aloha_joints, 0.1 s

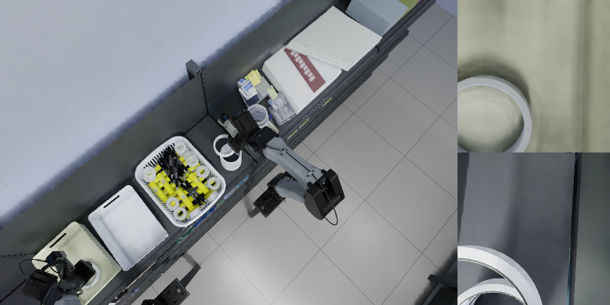R joints -3 63 44 -40 -6 -5, 278 -307 130, 52 7 -85, 8 -100 -4, 9. L joints 23 81 53 -44 9 17, 283 401 95, 33 -2 -94, 6 -100 5, 35. Camera 23 -47 1083, 22 -21 -95, -68 -73 0
[0.398, 1.420, 0.929, -0.776, 0.152, 0.304, 0.38, -0.052, 1.104, 0.769, -0.692, -0.096, -0.094, 0.10]

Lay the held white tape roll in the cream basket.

[0.342, 1.404, 1.146, -1.016, 0.425, 0.154, 0.39, -0.031, 1.159, 0.855, -0.704, -0.351, 0.095, 0.00]
